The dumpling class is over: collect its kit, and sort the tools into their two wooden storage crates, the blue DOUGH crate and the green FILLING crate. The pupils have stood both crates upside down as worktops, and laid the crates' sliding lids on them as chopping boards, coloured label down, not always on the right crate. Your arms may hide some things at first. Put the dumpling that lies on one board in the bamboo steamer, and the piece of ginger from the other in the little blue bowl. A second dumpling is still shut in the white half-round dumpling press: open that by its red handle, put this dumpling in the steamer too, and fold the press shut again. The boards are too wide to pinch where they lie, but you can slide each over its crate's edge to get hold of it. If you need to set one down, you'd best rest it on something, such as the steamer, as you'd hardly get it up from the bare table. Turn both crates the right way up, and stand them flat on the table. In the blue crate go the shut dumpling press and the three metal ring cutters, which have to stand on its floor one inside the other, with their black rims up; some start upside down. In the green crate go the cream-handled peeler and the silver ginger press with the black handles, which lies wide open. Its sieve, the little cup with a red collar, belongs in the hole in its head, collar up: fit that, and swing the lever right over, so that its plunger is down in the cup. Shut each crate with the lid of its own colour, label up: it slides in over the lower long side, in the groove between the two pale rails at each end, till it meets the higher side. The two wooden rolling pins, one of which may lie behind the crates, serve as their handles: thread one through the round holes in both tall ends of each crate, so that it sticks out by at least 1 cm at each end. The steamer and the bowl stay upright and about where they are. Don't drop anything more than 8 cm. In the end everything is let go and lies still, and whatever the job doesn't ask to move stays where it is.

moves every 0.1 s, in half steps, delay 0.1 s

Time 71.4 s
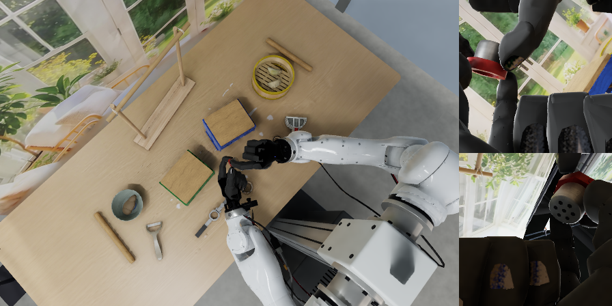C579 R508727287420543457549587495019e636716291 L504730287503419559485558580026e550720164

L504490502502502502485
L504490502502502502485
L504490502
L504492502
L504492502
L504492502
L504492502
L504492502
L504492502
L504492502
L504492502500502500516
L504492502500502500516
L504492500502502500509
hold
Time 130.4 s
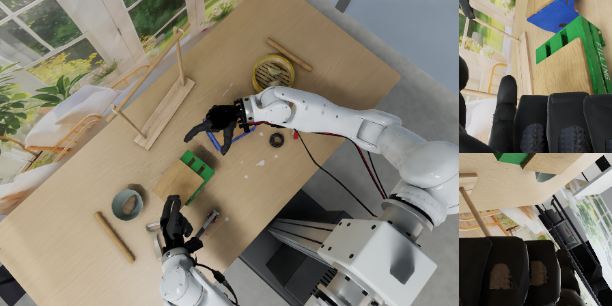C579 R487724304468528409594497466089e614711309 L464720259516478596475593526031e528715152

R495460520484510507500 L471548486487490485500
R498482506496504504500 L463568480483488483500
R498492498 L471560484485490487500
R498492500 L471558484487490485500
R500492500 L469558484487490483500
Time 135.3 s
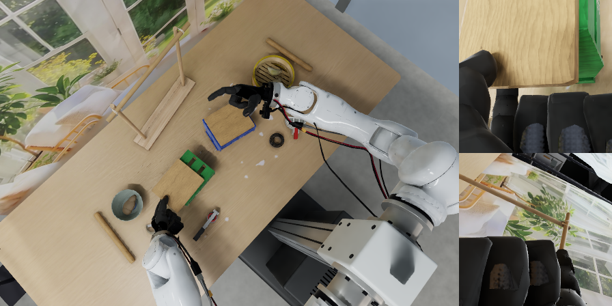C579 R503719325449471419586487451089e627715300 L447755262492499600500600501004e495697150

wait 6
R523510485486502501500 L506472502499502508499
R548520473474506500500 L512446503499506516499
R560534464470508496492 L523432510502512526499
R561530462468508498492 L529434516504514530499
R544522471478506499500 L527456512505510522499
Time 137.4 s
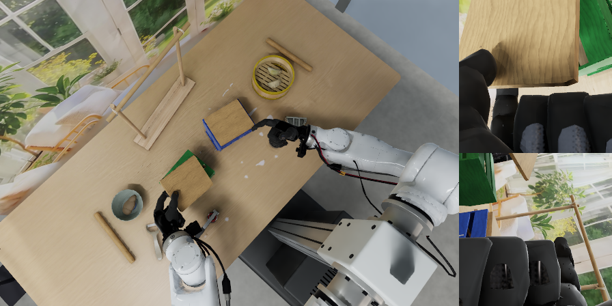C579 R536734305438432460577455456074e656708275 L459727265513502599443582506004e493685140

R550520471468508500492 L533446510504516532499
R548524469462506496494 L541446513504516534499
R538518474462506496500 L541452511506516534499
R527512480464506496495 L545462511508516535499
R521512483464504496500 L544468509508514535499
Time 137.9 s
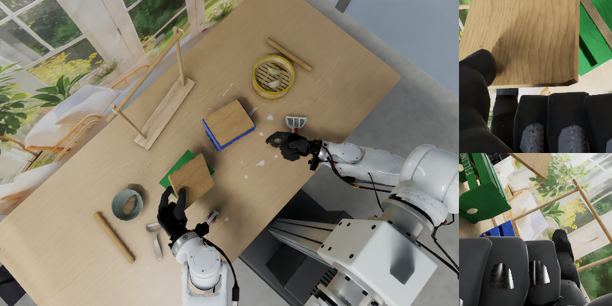C579 R547738300434425491573440469060e664702267 L466715267525505597420557518004e492681138

R517508487462504496500 L546474507508514533499
R515508487462504496500 L544476507508514535499
R513506489464504496493 L544482505510514533499
R508506493464504496493 L546484505510514533499
R506504494464504496495 L542490505510514533499
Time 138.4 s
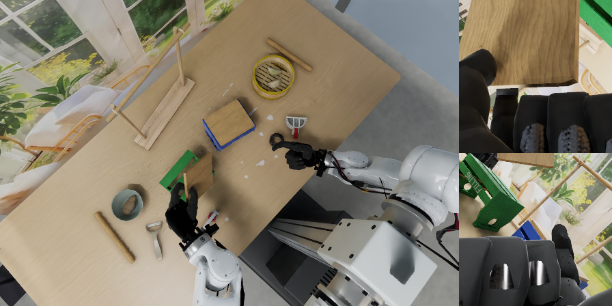C579 R550740298432429516570430487052e667698263 L475711268533507594409529529004e493681137

R506502494464504496500e511484479 L540492505510514533499
R504502496462504494500e509484479 L534496504510512533499
R504502498462504496500 L534496504510514531499
R504500496464502498494 L534496504510514531499
R502502494464502496494 L532494506512514533499
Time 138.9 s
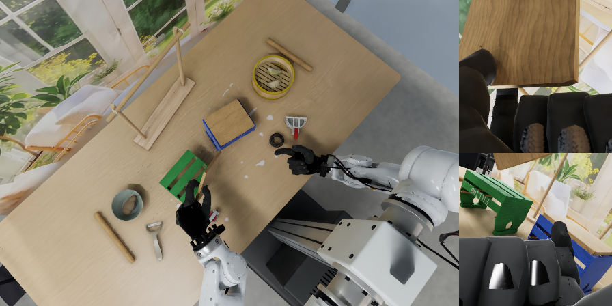C579 R551741298430441541567427510046e670695260 L484708269542510590410497543004e494683138

R501500492466502496495 L532494508512516533499
R499500490466502498500 L530496508510516533499
R497502488464502498500 L528496508510516531499
R495502486464500500500 L528494508512516531499
R491500481464498500493 L527494510512518531499
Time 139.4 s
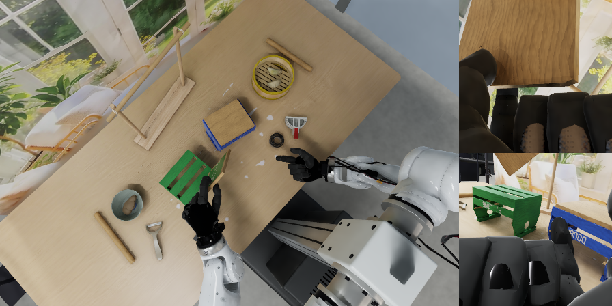C579 R550742295430460559566432532040e671693258 L493707271552515584423466553004e494687140

R489502479464500500493 L527496512510518531499
R486500475464500504500 L519496509508514525499
R484502471464498504500 L514496507507510516499
R478504467466496506495 L518496507507514520499
R474502462465496508495 L523496510508516525499
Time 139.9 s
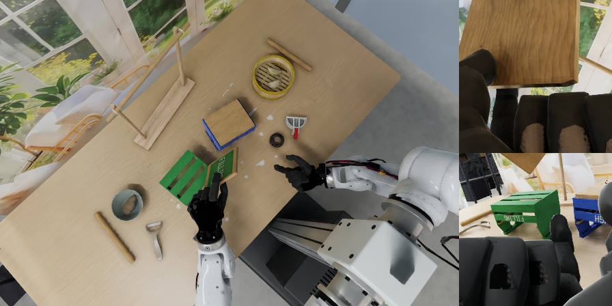C579 R547743289430480568567448553030e670694256 L499707273559522578441447560004e493690144

R486504475480496505500 L523498511508518529499
R497502492494498502500 L527502510508520529499
L523504510506520530499
L525506512504522530499
L523508511504522530499
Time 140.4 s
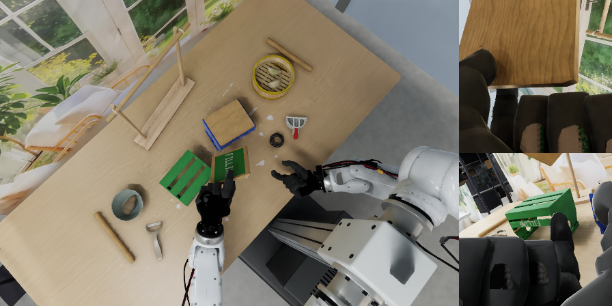C579 R545743286429484569567455559027e669695256 L507708275565535567469431565004e491692149

L523512511502520530499
L523516510500520530499
L523518510498522530499
L523524510496522532499
L523526510494522532499
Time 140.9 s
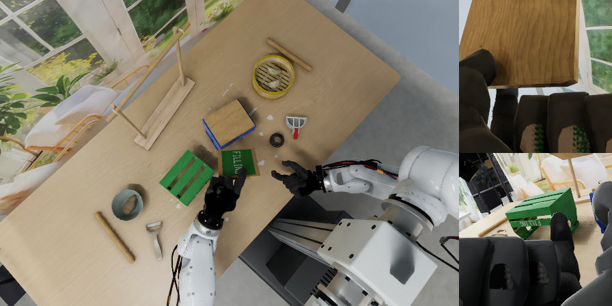C579 R545743286429484569567455559027e669695256 L514714277565554554503427569004e487692155

L524528508492522532499
L521528509494520532499
L523526510494520530499e490506529
L525528510494522530499
L521524509494520528499
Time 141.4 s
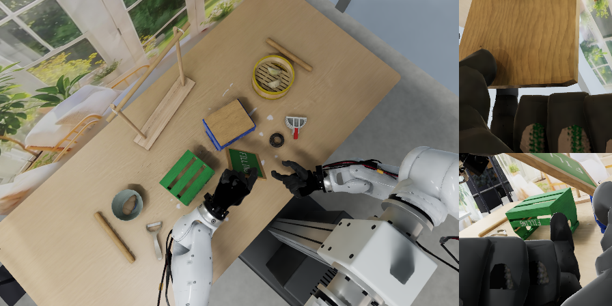C579 R545743286429485569567455559027e669695256 L521723278555576536539439569004e484693163

L515518509494516524499
L514514507497514520499
L508508504499508512499
L508506504499506510499
L508510504497506512499
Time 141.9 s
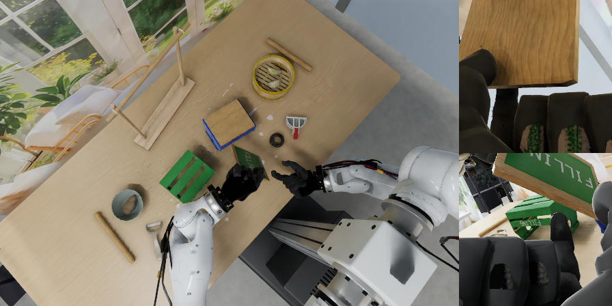C579 R545743286429485569567455559027e669695256 L524727279547583529553447566004e482693168

L510506505497508510499
L512506503499508510499
L510508505499508512499
L510506505497506510499
L506500504
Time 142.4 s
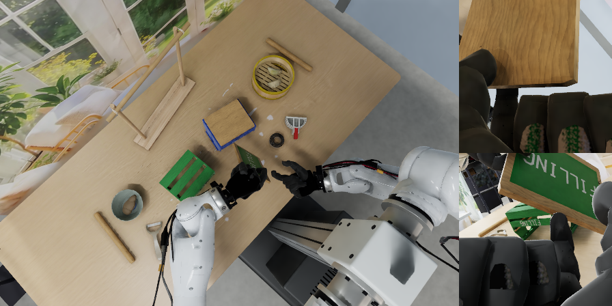C579 R545743286429485569567455559027e669695256 L526730279541588524561454564004e481693170

L504498502
L502496500
L502496500
L502496500
L502496500
L502496500
L502496500
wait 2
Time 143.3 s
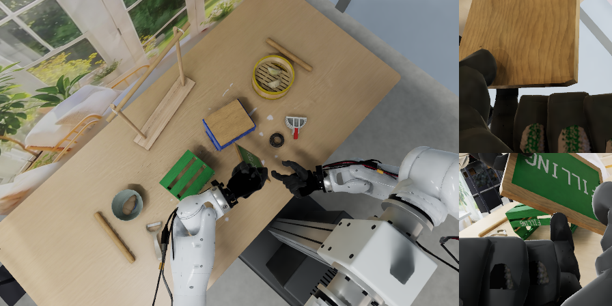C579 R545743286429485569567455559027e669695256 L526730279540588524562455564004e481693171

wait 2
R507500480506492498500
R517500461510484499500
R508504464506488500500
R496510476502494500500
R476520494498502500500
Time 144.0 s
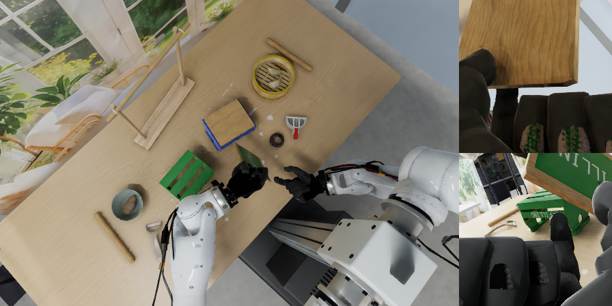C579 R546745280424482562562451562027e668696256 L526729279540588524562455564004e481692171

R461526508494510500500
R453524519494512500500
R455518521494510500500
R471508514496506502500
R477500515
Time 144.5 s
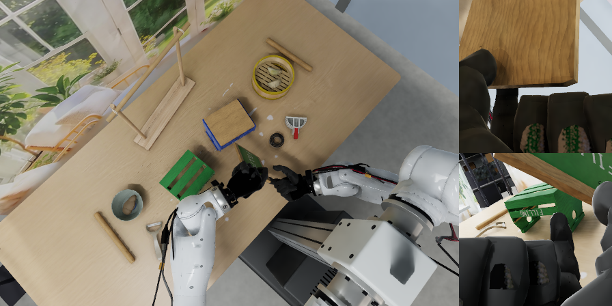C579 R537750284428485568566453559027e663702255 L526729279540588524562455564004e481692171

R477498517
R475494518
R485496511
R487496509
R487498509
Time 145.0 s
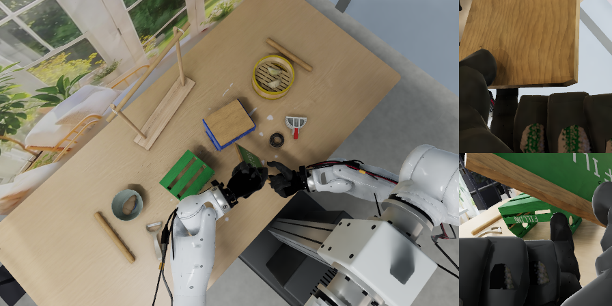C579 R533750287428485568566454559027e659706256 L526729279540588524562455564004e481692171

R487496511
R487496509
R487496509
R487496509
R492498505500500500474
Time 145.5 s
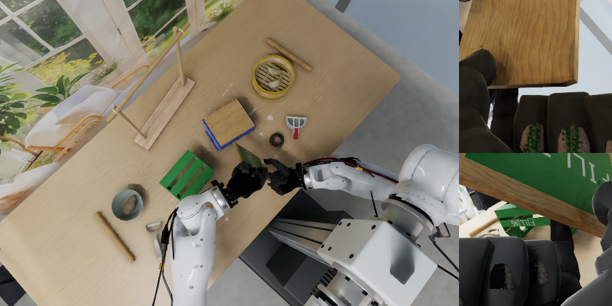C579 R530749289428485568566454559027e657707257 L526729279540588524562455564004e481692171

R498498504500500500474
hold
hold
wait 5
L500500500500500500526
L500500500500500500526
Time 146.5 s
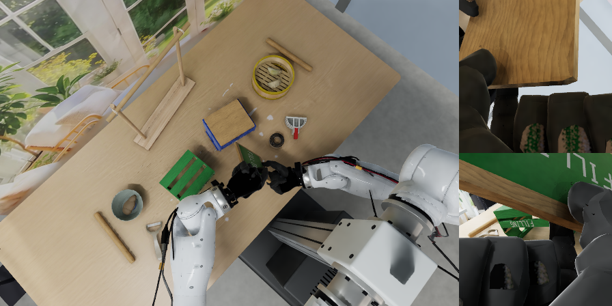C579 R530749290428485568566454559005e657708257 L526729279540588524562455564010e481692171

L500500500500500500513
hold
hold
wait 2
L494488498
L488476493
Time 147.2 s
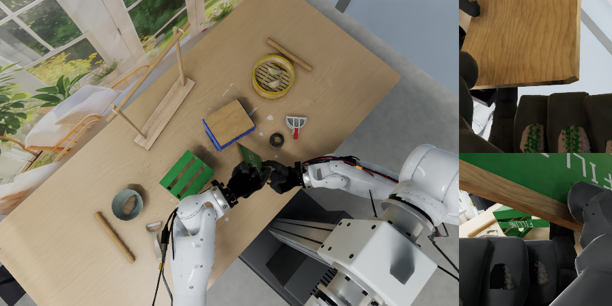C579 R530749290428485568566454559005e657708257 L526729279540588524562455564023e480692170

L483462491
L481456489
R510490525504504492499 L479452489
R523480550511508485499 L477448489
R518480539509506491499 L486468493
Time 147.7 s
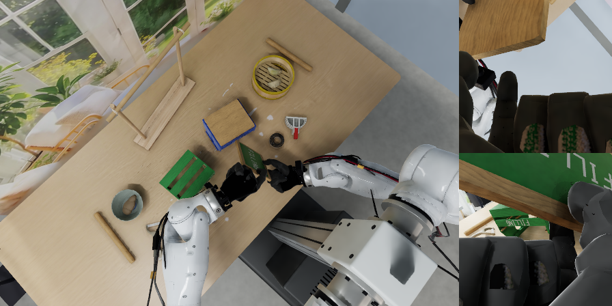C579 R532747294429487570565448556005e658707258 L521718276540588523562455564023e479688168

R519486541509504489499 L496488500
R529492556511506483499
R532486568515510483499
R530496566513510481499
R530504566513508481499
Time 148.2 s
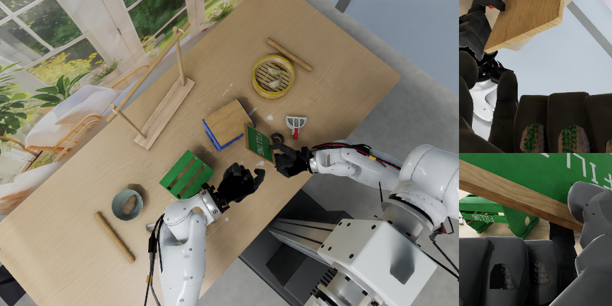C579 R539746309432491573558433546005e662704262 L520717276540588524562455564023e478686167

R532508568515508481499
R532510570515508481499
R530512568515508481499
R530512570515510481499
R519510543509506489499
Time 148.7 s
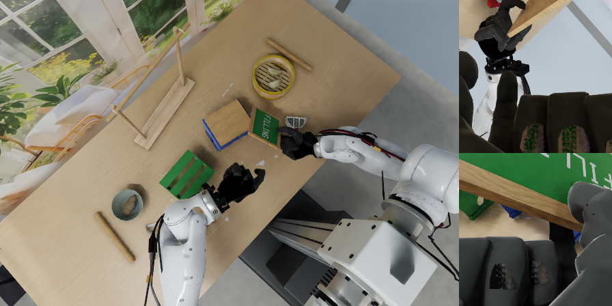C579 R546748324436492576549420534005e662704266 L520717276540588524562455564023e478686167

R521510543509506489499
R529516556511508483499
R534516570513510481499
R519508543509506489499e492508507 Le494490502
R519508545509506487499e492508507 Le494490502
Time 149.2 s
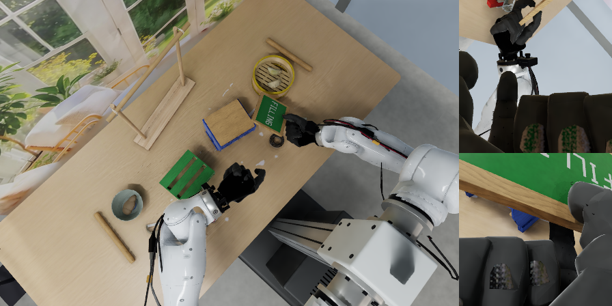C579 R552751335439493579541412524005e662705270 L520716276541588524562454564023e478686167

R527514556511508483499 L496502498
R534514570513510481499
R521510543507506488499
R519510545509506489499
R528516558511508483499
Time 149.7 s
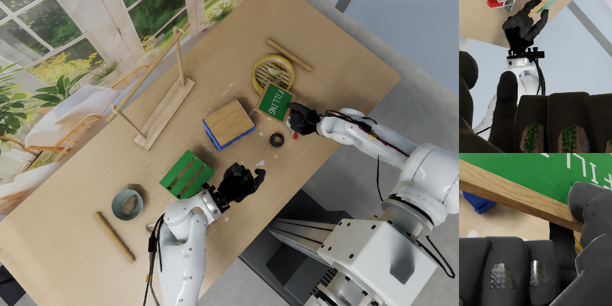C579 R558754347443494582530406514005e660706274 L520717276540588524562455564023e478685167

R534516568513508481499
R521508543509506489499
R521510543509506489499
R525514552511506485499
R527514556511508483499
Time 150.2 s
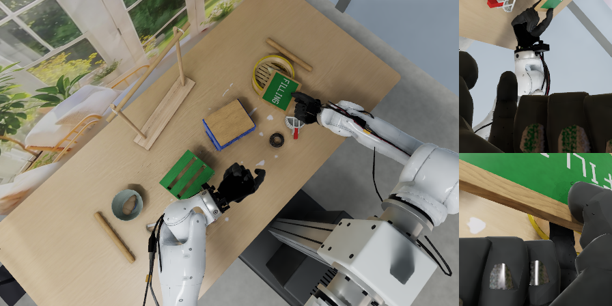C579 R564757360446493584517402503005e658707279 L520717276540588524562455564023e477685167

R521512543507506486499
R516510535507506490499
R516508531507504490499
R512508525504504492499
R511506521502504494499e490506503
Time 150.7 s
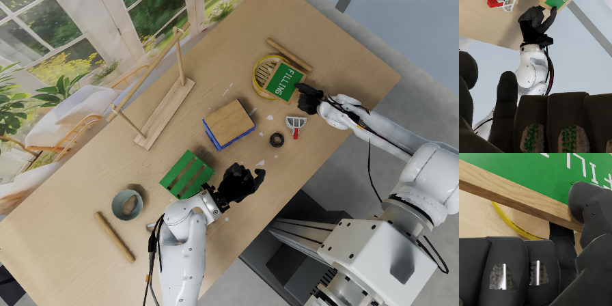C579 R568759369449493586508400497005e656707283 L520717276540588524562455564023e477685167

R509506517502502496499
R509504517502502496499
R509504517502502494499
R509504517502502494499
R507504514
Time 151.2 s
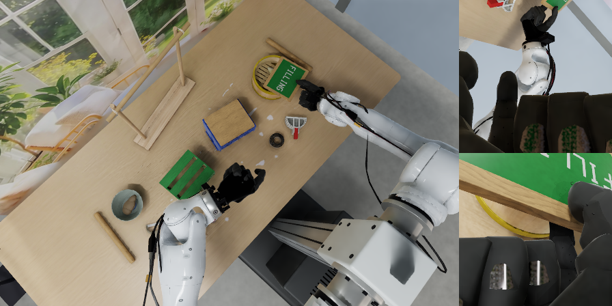C579 R570760372450493586504400494005e655708284 L520717276540588524562455564023e477685167

R505504508
R504502504
hold
hold
hold
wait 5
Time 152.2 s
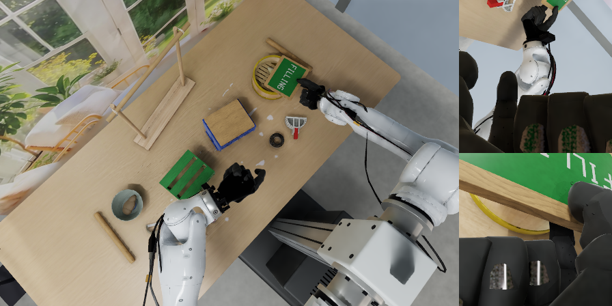C579 R570760373450494587503400494005e654708285 L520717276540588524562455564023e477685167

R500508498498500502499
R500514498496498506499
R502514498496498504499
R504514498
R502516498
R500518498
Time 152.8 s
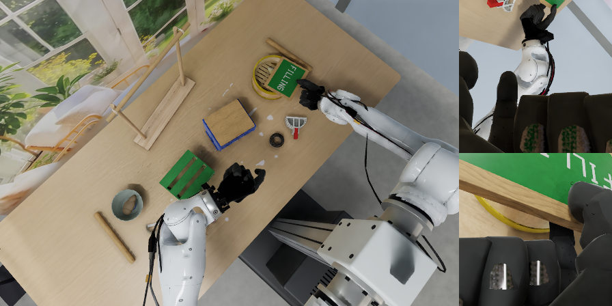C579 R570763373450494586506400497005e654708285 L520717276540588524562455564023e477685167

R498516498
R498512498
R498506498
hold
hold
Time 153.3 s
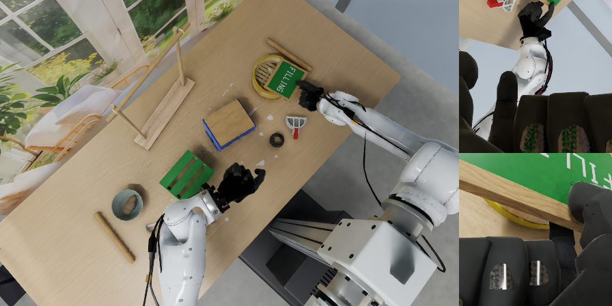C579 R570766373450494586505400497005e654709285 L520717276540588524562455564023e477685167

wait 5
R500500500500500500528 L496506494499508514505
R500500500500500500528 L493510486500516530505
R509500485500500500514 L493506486500518534506
R518500469 L495506484500518534505
R525502453 L495508484500518534506
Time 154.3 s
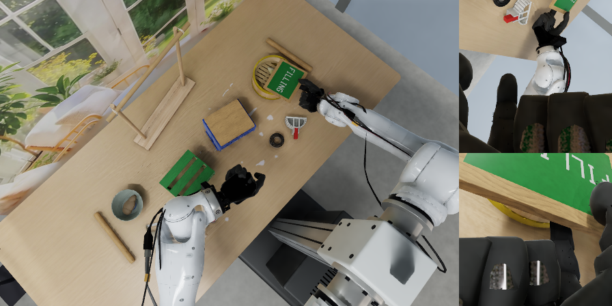C579 R572766370450494586506400497025e656708283 L518719273521596520578471556030e475681169

R529500448 L495508484500518534505
R527494460 L493510486500518536507
R524486473 L493510486500518536505e483464513
R520466495 L493510486500518534506e483460515
R518454507 L489514485500518536505
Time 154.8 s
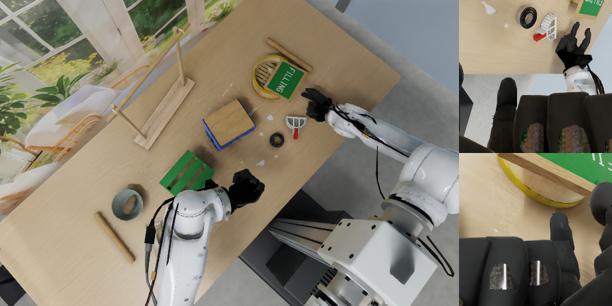C579 R578763362450495586506400497026e662703277 L515722269493598518590498543039e472675172

R519438519 L491514487498516530506
R521432521 L497510492498514526500
R519434523 L496508494499512522500
R519436523 L494510494500514524500e489468517
R519434523 L491514491500516530500e489464519
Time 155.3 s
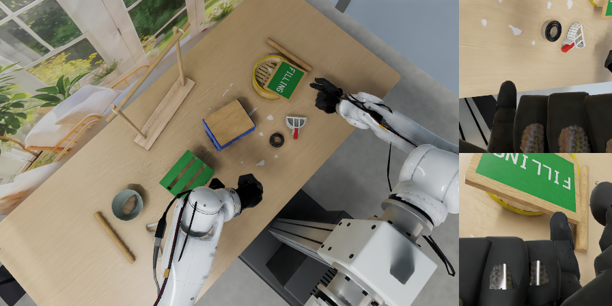C579 R582748367450495586506400497026e666699277 L512725267472594519592521532044e470670175

R515448517 L492510494498512524500
R505474508e500500496 L494512496498514524507
R502494500e496504494 L486518495500518532507
L488520493500520532506
L486520493498518532500e492464530
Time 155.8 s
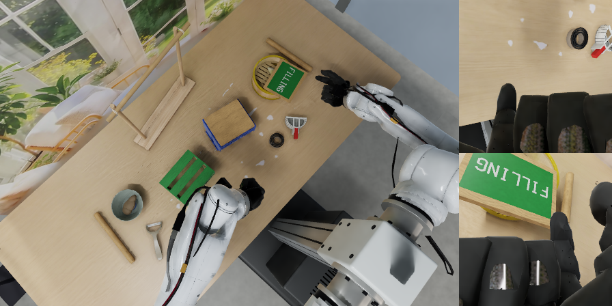C579 R584741369450494586506400497026e668697277 L508730265451584524587546520051e468664180

L484524495498518534500e494460536
L478524497500518536500
L478528497498518536505
L478530499498518536505
L476532502498520534500
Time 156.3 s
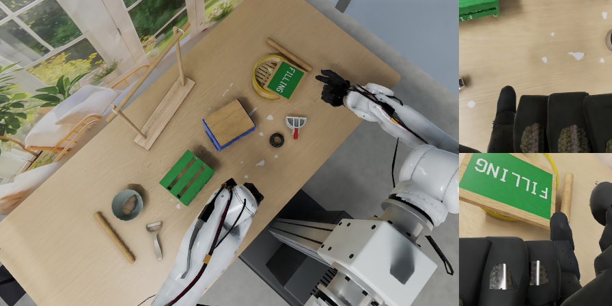C579 R584741369450494586506400497026e668697277 L502736265431565532570571507056e467658189

L472534504498520534500e503470550
L468536506498518536500e505470554
L460536505498516536500
L459538507500516536505
L459538507500516536505
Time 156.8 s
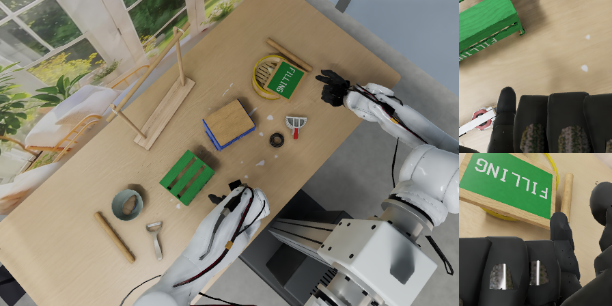C579 R584741369450494586506400497026e668697277 L494745266421541545545589497058e469653201

L478524503499510520500e511486543
L480522503497508518500e513478547
L469518510500510526500
L472522504498510524500
L478510505499506514500
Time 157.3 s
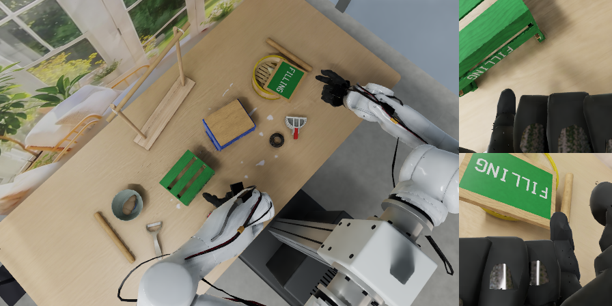C579 R584741369450494586506400497026e668697277 L488751267419526552526596492060e473650213

L482510505499504512500
L484510507501504512500e520488537
L484510505501506514500
L482508507501506514500
L484510505499504512500
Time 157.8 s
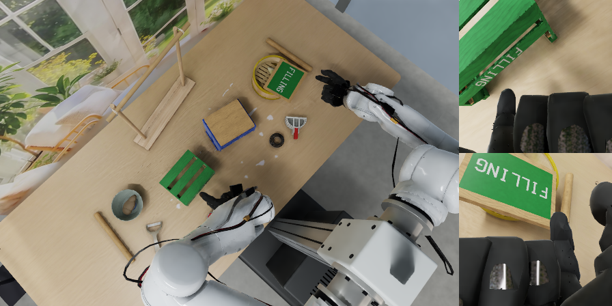C579 R584741369450494586506400497026e668697277 L486754267419519556516598491060e477648221

L484508507499504512500
L486506507501504510500
L490502507502502506500
L494500504
L498498504
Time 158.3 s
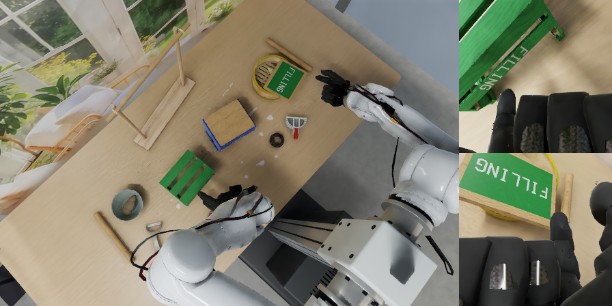C579 R584741369450494586506400497026e668697277 L484755267419515557512599490060e479648225

L498498506
L498498506
L496498506
L496498504
hold
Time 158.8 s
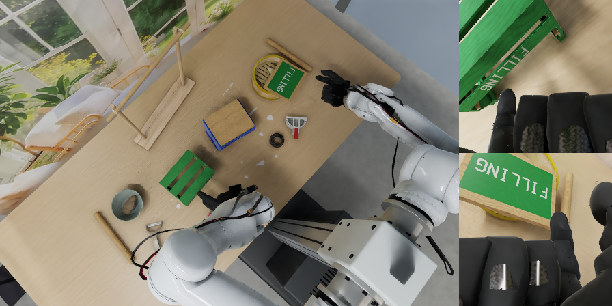C579 R584741369450494586506400497026e668697277 L484755268419514557511599491060e480648226

hold
hold
L508516501
L518530497
L512532497
L498524504
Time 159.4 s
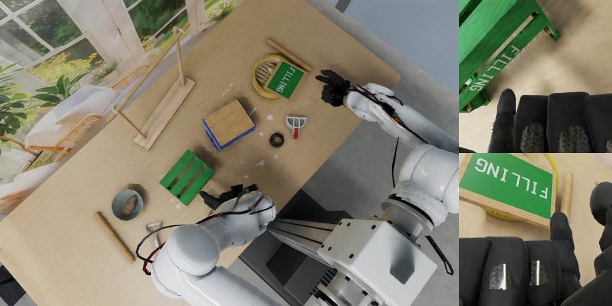C579 R584741369450494586506400497026e668697277 L486759268419514557511599491060e481649228

L483514513e522486527
L481508513e526474532
L475500516
L484500507
L490502505
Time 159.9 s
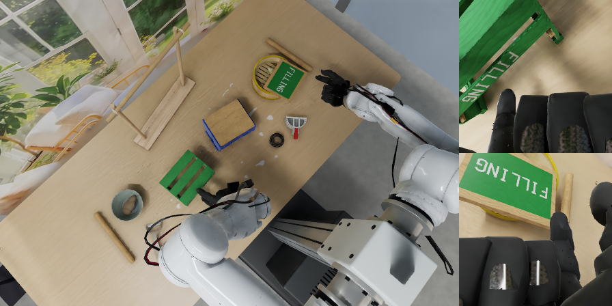C579 R584741369450494586506400497026e668697277 L482761271419514557511599491060e486647234

L490502507e523482523
L488502507e528478528
L483498511
L484502507
L490502505
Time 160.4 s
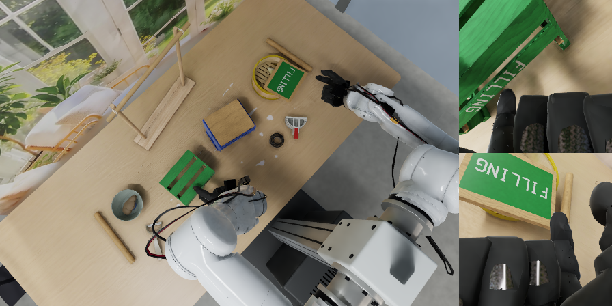C579 R584741369450494586506400497026e668697277 L479762273419514557511599491060e489645237

L496500502500502500464e513490511
L498500500500502500464e513490511
L500500500500500500485
L502502496498500500485
L502502498498500500485
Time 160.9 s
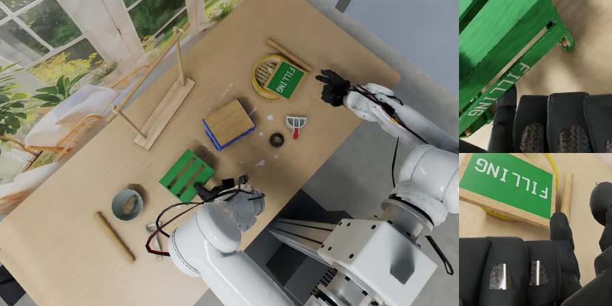C579 R584741369450494586506400497026e668697277 L478762274420514558510599491044e490643238

hold
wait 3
R487478487512488501500 L500472500501498492490
R474458474522476503500 L500444502501496486490
R468450464524472506500 L498436506502492476490
R470450462524472506500 L499446510500490466490
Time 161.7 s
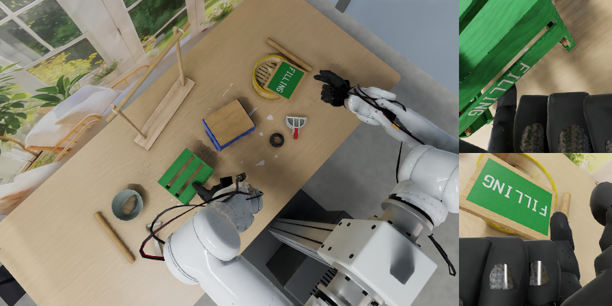C579 R580734365439482577509402485026e671694275 L478755274419523555522597491043e489635233

R468450462526472506500 L495454514500490464490
R468450464526472506500 L493460514502490464490
R468448464526474506500 L491464515502488464490
R470448464526474506500 L487462519502486466490e485472457
R468448464526472506500 L487462519502486466490
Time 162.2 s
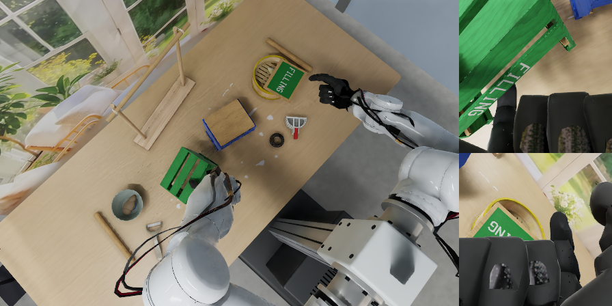C579 R571720356424463553521409465026e675687272 L479746276427551546555584494043e484623221

R468448466526472506500 L487462517502488466490
R468450466526472506500 L487464517502488466490
R470454468526472506500 L487466519504486466490
R472458472528474506500e501496508 L487466517504486464490
R474462474528474508500e497502512 L489468515502486464490
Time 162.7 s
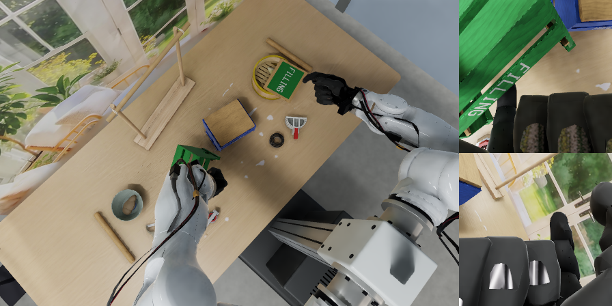C579 R562706346416448517538422450026e677683274 L477737279446575539581558502043e479623212

R475468478528476508500 L489470515502486466490
R475472480530476508500 L489472515504486466490
R475474480528476508500 L489476511506486466490
R477478483528478508500 L491478509506484466490
R477478485530478508500 L494480508506484466490
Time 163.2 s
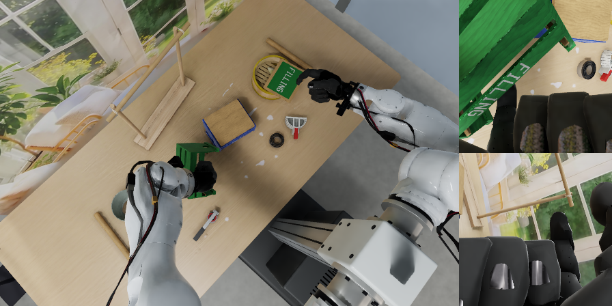C579 R557699341420442488554438442026e676683280 L477731281465587536594532512043e474629206

R477480485530476508500 L492482507508484466490
R477480485529476510500 L492484503510482467490
R477482487529478510500 L494484502510482467490
R481486489524480508500 L496486500510482467490
R485490491520484505500 L496488502510482469490
